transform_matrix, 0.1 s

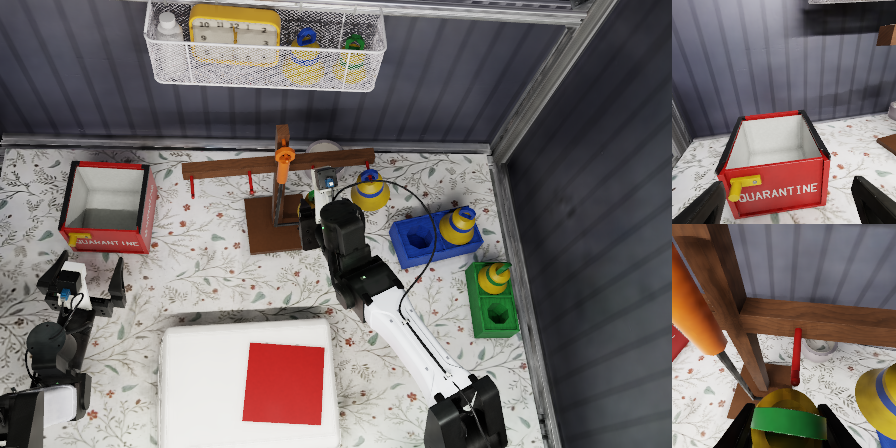R 494 -110 240, 86 19 -48, 22 -97 1, 45. L 415 289 159, 99 -14 0, -14 -99 -7, 92. Camera 2 -2 1205, 42 -13 -90, -6 -99 12
right matrix: 0.467 0.224 0.856 0.494 0.113 -0.975 0.193 -0.110 0.877 0.007 -0.480 0.240; gripper: 0.045
left matrix: -0.006 -0.135 0.991 0.415 -0.072 -0.988 -0.135 0.289 0.997 -0.072 -0.004 0.159; gripper: 0.092

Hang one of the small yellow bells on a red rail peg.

right matrix: 0.471 0.219 0.854 0.499 0.114 -0.976 0.188 -0.112 0.875 0.009 -0.485 0.237; gripper: 0.000
left matrix: -0.007 -0.135 0.991 0.415 -0.072 -0.988 -0.135 0.289 0.997 -0.073 -0.003 0.159
